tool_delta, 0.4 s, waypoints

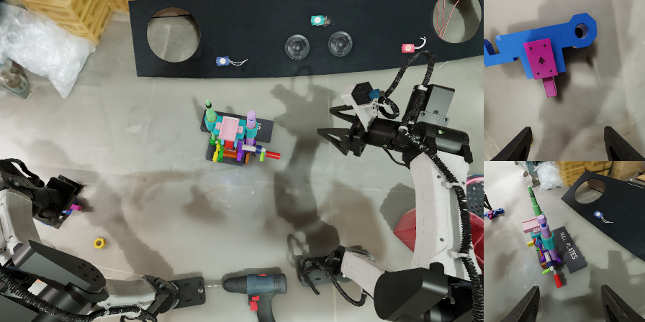R 196 556 274, -78 44 45, 54 9 84, 61. L -461 739 123, -6 99 14, 43 -10 90, 72. Camera 829, 0 95 31, 100 0 0

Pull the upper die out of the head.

R521495494503512489501 L543476524514508482501
